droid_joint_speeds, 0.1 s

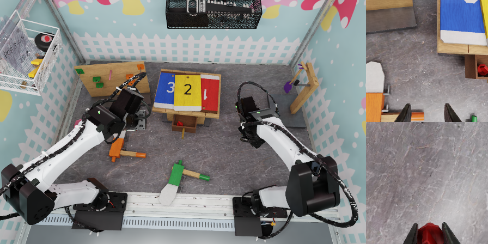R joints 16 77 52 -56 21 68, 253 -292 103, 23 -31 -92, -80 -60 1, 27. L joints -34 69 61 -49 -11 -30, 272 159 193, 54 -13 -83, -5 -99 13, 36. Camera -139 -19 922, 48 2 -87, 4 -100 0

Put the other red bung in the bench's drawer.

[0.34, -0.01, 0.14, -0.19, 0.00, 0.16, 1.00, 0.02, 0.00, -0.01, 0.01, 0.01, 0.02, 0.63]
